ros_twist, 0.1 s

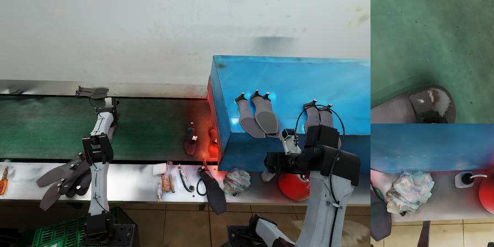R 187 -356 314, 47 -1 -88, -3 -100 0, 92. L 630 477 42, 48 39 -79, 85 -43 30, 14. Camera -109 2 856, 67 -1 -75, 0 -100 2

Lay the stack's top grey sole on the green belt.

right_twist: {linear: {x: 0.000, y: 0.000, z: 0.000}, angular: {x: 0.00, y: 0.00, z: 0.00}}
right_gripper: {position: 0.092}
left_twist: {linear: {x: -0.002, y: -0.005, z: 0.006}, angular: {x: 0.00, y: 0.00, z: 0.00}}
left_gripper: {position: 0.000}
